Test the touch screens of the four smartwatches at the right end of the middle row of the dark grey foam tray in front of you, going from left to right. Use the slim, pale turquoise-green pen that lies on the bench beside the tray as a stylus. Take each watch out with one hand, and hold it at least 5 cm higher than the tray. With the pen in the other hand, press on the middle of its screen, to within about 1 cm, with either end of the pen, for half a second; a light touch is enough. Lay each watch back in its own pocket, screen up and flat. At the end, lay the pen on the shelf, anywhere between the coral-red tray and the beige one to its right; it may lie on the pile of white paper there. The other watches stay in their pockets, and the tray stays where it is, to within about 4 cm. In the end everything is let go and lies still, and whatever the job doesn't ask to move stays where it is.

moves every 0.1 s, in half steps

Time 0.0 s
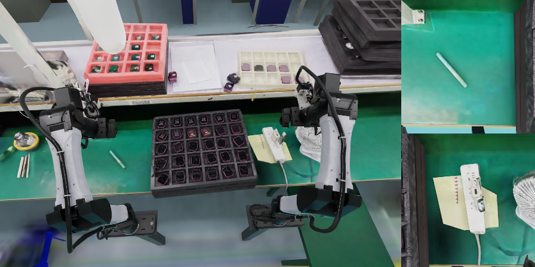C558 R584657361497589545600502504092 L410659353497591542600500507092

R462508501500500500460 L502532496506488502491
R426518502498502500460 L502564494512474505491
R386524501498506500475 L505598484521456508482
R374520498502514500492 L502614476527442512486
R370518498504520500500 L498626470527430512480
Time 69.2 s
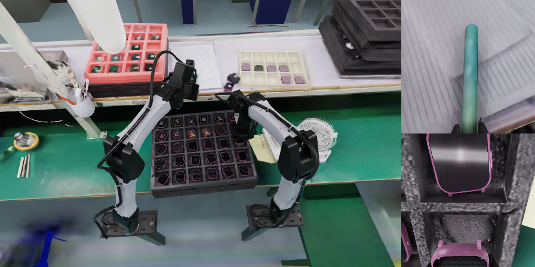C558 R541699366500600499600500508039 L491664411522566572596500471012

L512432559521506494490
L508440553514506495490
L506450549512504497490
L505448538514504495490
L502450528516504495490
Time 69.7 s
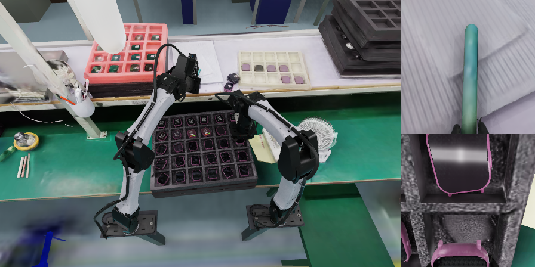C558 R541699366500600499600500508039 L492664418523567571596499471012

L499448518516504497490
L499448516516504497490
L499448516518502497490
L499448516518502495490
L497450514516502495490
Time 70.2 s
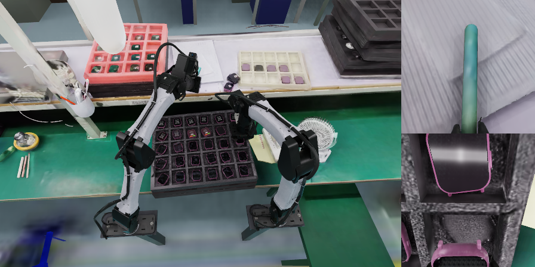C558 R541699366500600499600500508039 L493663419523566571595499470012

L497458508512502497490
L500462502510502497490
L506466496508502497490
L507474492
L505478492
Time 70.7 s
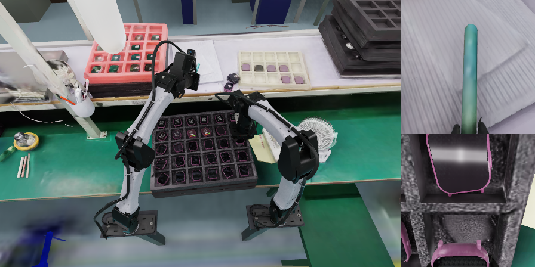C558 R541699366500600499600500508039 L492660422524563574595500470012

L503482492
L500484494
L498484494
L498486494
L498486494
L498488494
L500494494
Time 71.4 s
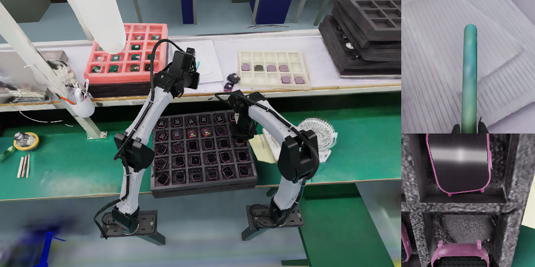C558 R541699366500600499600500508039 L492657421524561575595500470012

L500504498
L502512498
L502516500
L502512500
L502508500
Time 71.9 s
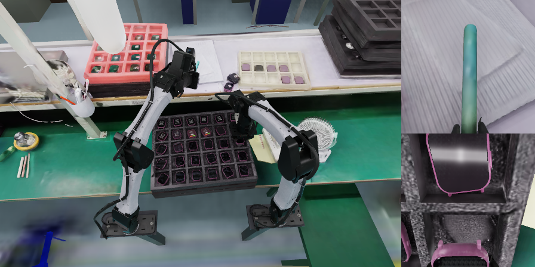C558 R541699366500600499600500508038 L491657421524561575595500470012

L502506500
L502508500
L502506500
L502506500
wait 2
R500508500 L504504504
R502516500502500500490 L503506508
R502524500 L505508512502498500490
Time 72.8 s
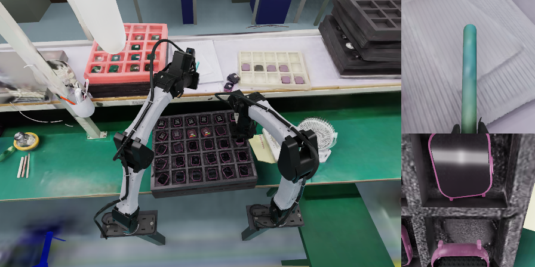C558 R540700366499600500600500508038 L491658421524561575595500469012

R504530494 L507508517
R505532492 L506512521504498500490
R502534494 L506516523
R503530492 L506520523502498500490
R503524492 L504528520
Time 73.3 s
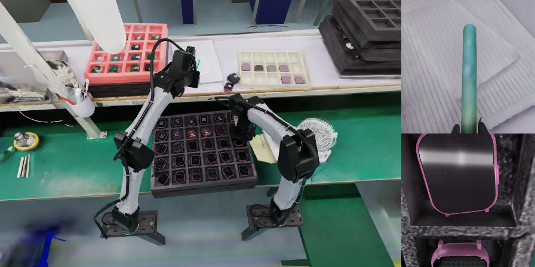C558 R540705366499600501600501508038 L492656422525559577595499469012

R503518492498500500505 L504532522
R502512494 L504530520
R502510494498500500514 L502526520
R502510496498500500507 L503518518
R502502498 L501520518
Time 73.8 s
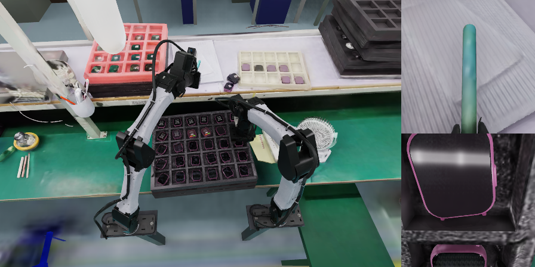C558 R541706367500600501600500508048 L493659423525559577595499469012

R498494500 L501524516
R498468500 L501526516
R498442502 L499530514
R486394503508500503500 L499530514498496502515
R474360498516500503500 L499530514498496502515
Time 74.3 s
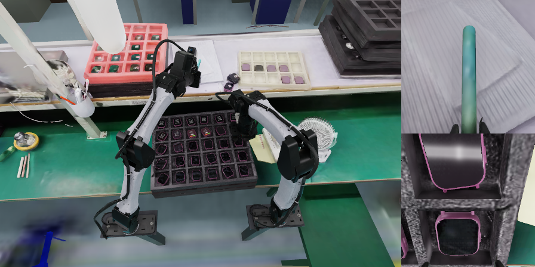C558 R541696365501600498600499508046 L494659424526558578595499469019

R449350486528500504500 L497530510496496504530
R428354470540500507500 L497522510498496502519
R434378465540502505500 L497518508498496502509
R454392468536506505500 L496512506
R481428485526508502500 L496508504
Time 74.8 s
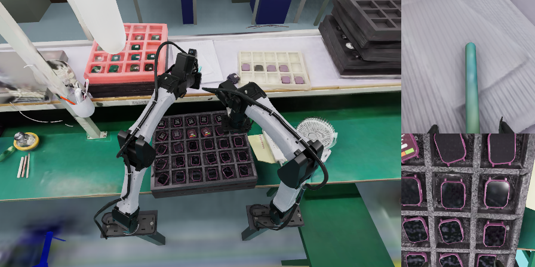C558 R529674360498599515599500511046 L494661425524559577595499470043

R496458494516508501500 L496502502
R506472498512506501500
R504474496510504501500
R504474496510502501500
R502474496510502503500
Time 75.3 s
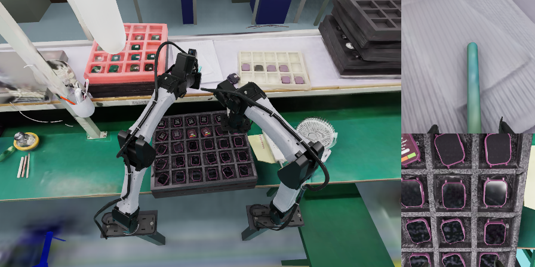C558 R529673360499598517600499508046 L493661425524559577596500471043

R502474496508500503500
R500480496506500502500
R500490498
hold
hold
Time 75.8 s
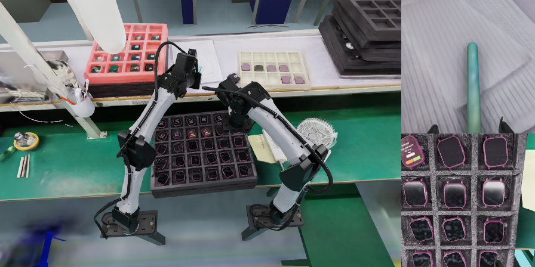C558 R529669359498598521600500508046 L493662425524559577596500471043

hold
L500508500
L500514500
L500514498
L498500496
L497504490
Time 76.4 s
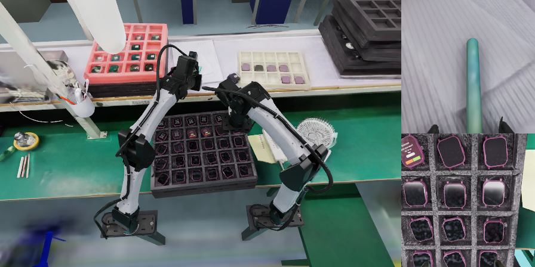C558 R529669359498598521600500508046 L494665427524559578596500471043

L497508490
L497512490
L497514490
L497514490
L495514488494502502500
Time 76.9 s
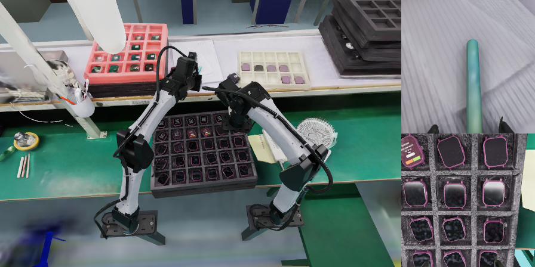C558 R529669359498598521600500508046 L494665427524557579596499471043

L493514483494502502500
L494514479494502504500
L494514473494502504500
L494514473494502504500
L492514473492502503500
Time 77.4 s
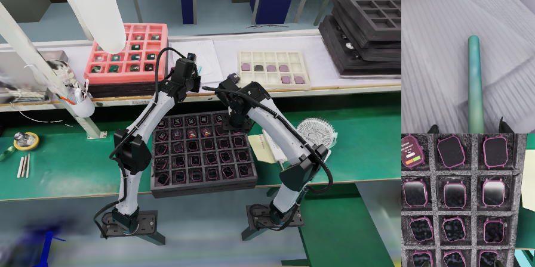C558 R529669359498598521600500508046 L493665425524556579596499471043

L494514473492502503500
L494512473492502503500
L494512473494502504500
L494512473494502504500
L494512471494502504500
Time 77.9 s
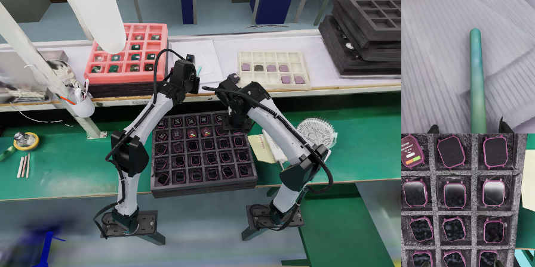C558 R529669359498598521600500508046 L492665423524556579596499471043

L496512472494502504500
L496512472494502504500
L498512474494502504500
L498512474494502504500
L500512478494502504500
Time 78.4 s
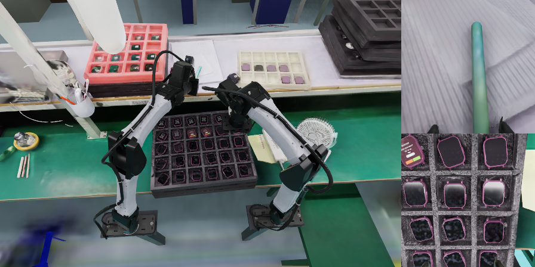C558 R529669359498598521600500508046 L491665421524556579596499471043

L502510480494502504500
L503504482494502504500
L503498482494502504500
L503488484494502502500
L503480484
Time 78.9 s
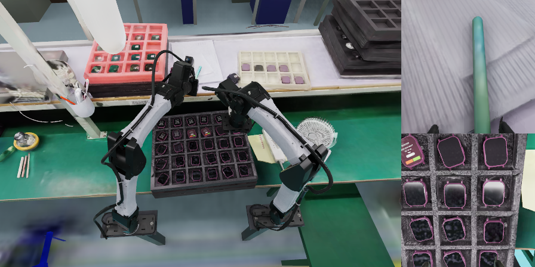C558 R529669359498598521600500508046 L490665420523558578596500471043

L507472490
L510464495
L512464499
L512464499506502496500
L510466499506502494500
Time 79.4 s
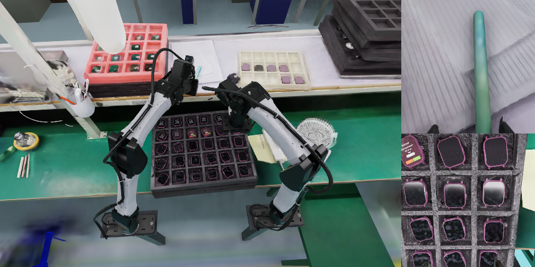C558 R529669359498598521600500508046 L490665419522562576596501472043

L510468497506502496500
L510468497506502496500
L510468497506502496500
L508472497504502496500
L504484498
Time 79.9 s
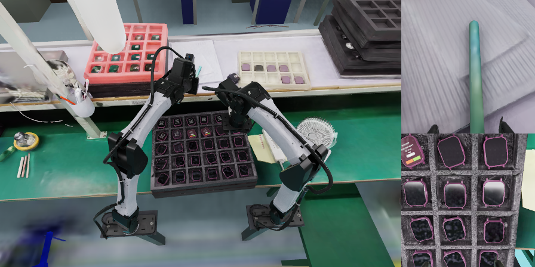C558 R529669359498598521600500508046 L491661419523560577596500471043

L502490500
hold
hold
hold
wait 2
L504500506
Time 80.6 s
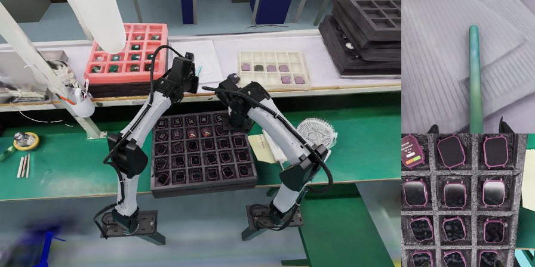C558 R529670359498598521600500508046 L491660419523559577596500471043

L505498512
L507498517
L505498518
L505498518
L502496520
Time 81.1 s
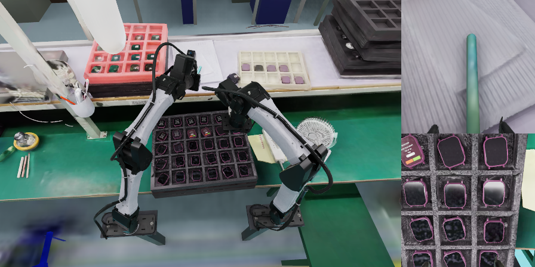C558 R529670359498598521600500508046 L492660422523560577596500471043

L502498520
L501502518
L501506516
L499508514
L499510514
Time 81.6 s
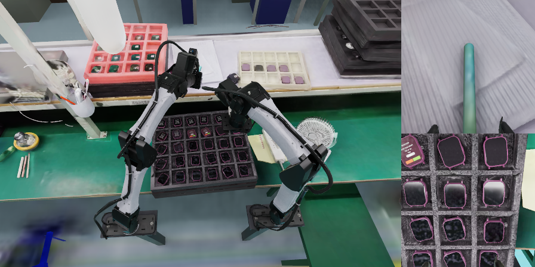C558 R529670359498598521600500508046 L494660425523559577596500471043

L497512514
L497514510
L497516510
L495516508
L495524508
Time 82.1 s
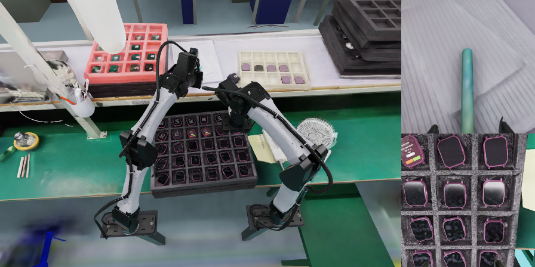C558 R529670359498598521600500508046 L495661426524558578596499471043

L494534504
L492530501
L490522497
L488520493
L489526491
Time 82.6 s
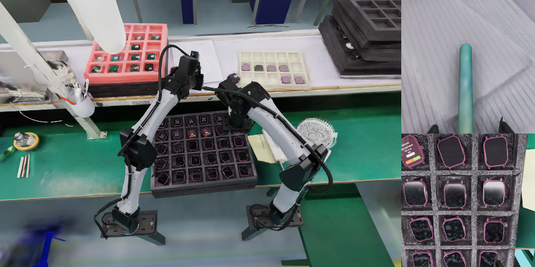C558 R529670359498598521600500508046 L496665428524557579596499471043

L489534491
L486534493494500504500
L486532493494500506500
L486532493492500505500
L486534493492500505500
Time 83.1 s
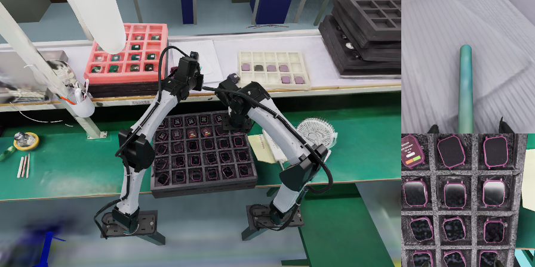C558 R529670359498598521600500508046 L496665428525555579596499471043

L486532493492500505500
L488532493492500505500
L488532493492500505500
L490530495492500505500
L492528497492500503500
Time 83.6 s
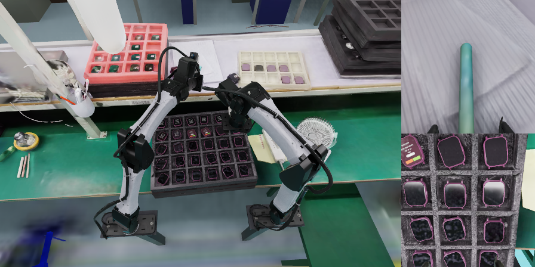C558 R529670359498598521600500508046 L495665427525555580596499471043

L492528497492500503500
L492528497492500503500
L494526498492500503500
L494526500494500504500
L494526500494500504500
L494526500494500504500
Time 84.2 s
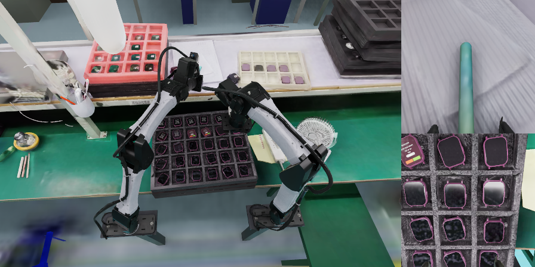C558 R529670359498598521600500508046 L495665427525555579595499470043

L494526500492500503500
L494526500492500503500
L494526500494500504500
L494526500494500504500
L494526500492498503500
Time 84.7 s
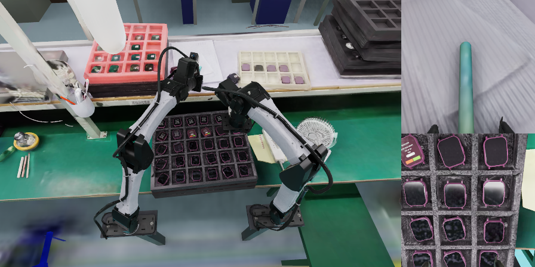C558 R529670359498598521600500508046 L495665427525555579595500470043

L494526502492498503500
L494526502494498502500
L496526502494498502500
L496526502494498502500
L496526502494498502500
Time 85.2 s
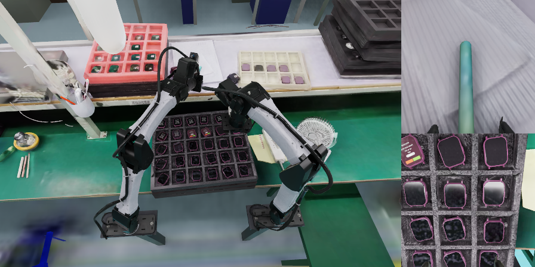C558 R529670359498598521600500508046 L495665426525556579595500470043

L496526502494498502500
L496526502494498502500
L496526502494498502500
L496526502494498502500
L496526502494498502500
L496526502494498502500
L496526502494498502500
L494526500494498502500
L494526498494498502500
L492526493494498502500
L493526491494498504500
L493526489492498503500
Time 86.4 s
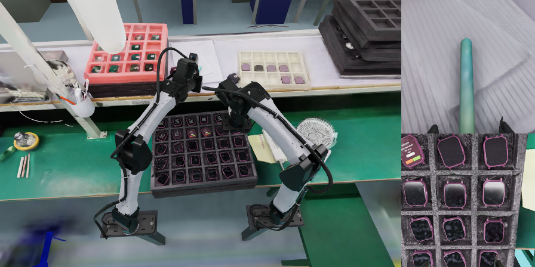C558 R529670359498598521600500508046 L495665425525555579595499470043

L493526489494498504500
L493526487494498502500
L493526487494498502500
L495526488494498502500
L495526488494498502500
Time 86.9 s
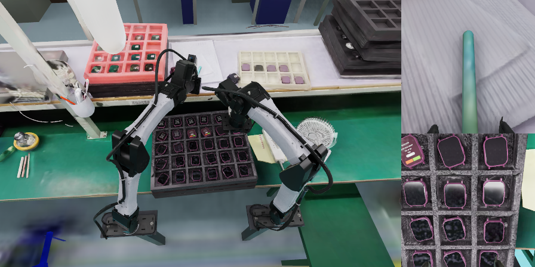C558 R529670359498598521600500508046 L493665423525556579595499470043

L497526486494498502500
L497526486494498502500
L497526486494498502500
L499526486494498504500
L501526486494498504500
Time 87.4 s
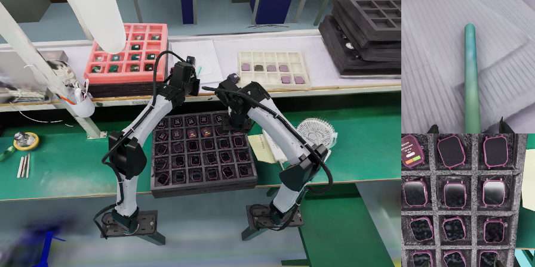C558 R529670359498598521600500508046 L492665421525556579595499470043

L501526486494498502500
L501526490494498502500
L500526494494498502500
L502526496494498502500
L502526496494498502500
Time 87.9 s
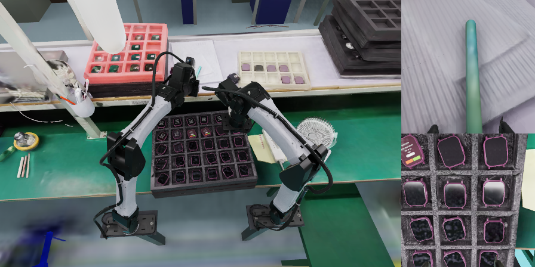C558 R529670359498598521600500508046 L491665420525556579595499470043

L504526496494498502500
L504526496494498502500
L504526496494498502500
L504526496494498502500
L502526496494498502500
L502526496494498502500
L504526496494498502500
L504526498494498502500
L504526498494498502500
L504514498494498502500
L504502496494498502500
L506490498
L508480507
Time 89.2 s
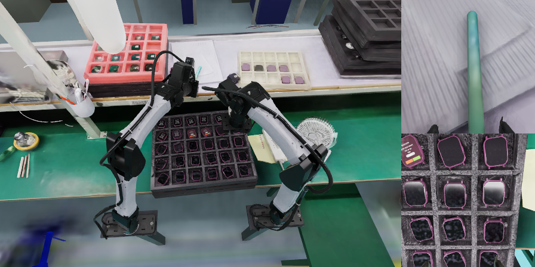C558 R529670359498598521600500508046 L490665418524560576595500470043

L513474517
L516468523506498496500
L518470529508498495500
L519468536511498493500
L519470536511500493500
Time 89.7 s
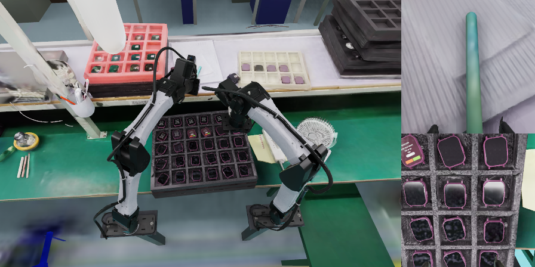C558 R529670359498598521600500508046 L492665420523563574595501470043

L519470536511500493500
L515472535510500495500
L515476537511500493500
L513484535513498493500
L513492535513498493500
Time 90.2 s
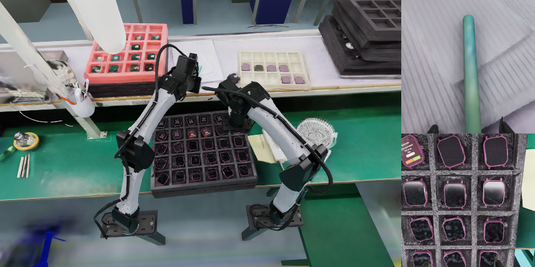C558 R529670359498598521600500508046 L493665422522564573595501470043

L511506535510498495500
L512518533506498494500
L510530533502498496500
L510542533500498498500
L510548533
L510556533498498498500
L508560529
L508564523
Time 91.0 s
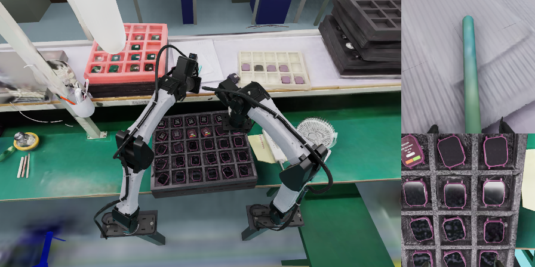C558 R529670359498598521600500508046 L493665422523563574595501470043

L505564518
L505564512494498500500
L504564506492498501500
L502564500490498501500
L500564496490498503500
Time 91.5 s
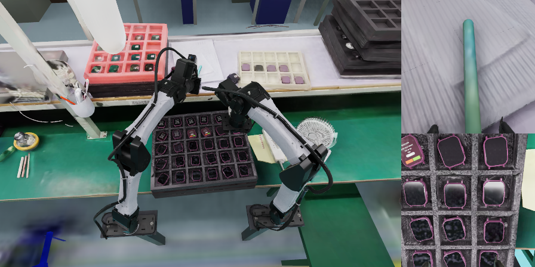C558 R529670359498598521600500508046 L493665422525559577595500470043

L499562492490498503500
L497562488488498503500
L495562482486498505500
L495552482486498505500
L497542486486498505500
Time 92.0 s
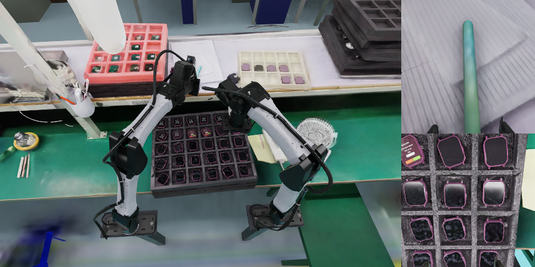C558 R529670359498598521600500508046 L492665421526557578595499469043

L499528490490498505500
L501512492494498504500
L501500492496498502500
L502486494500498500500
L502472496
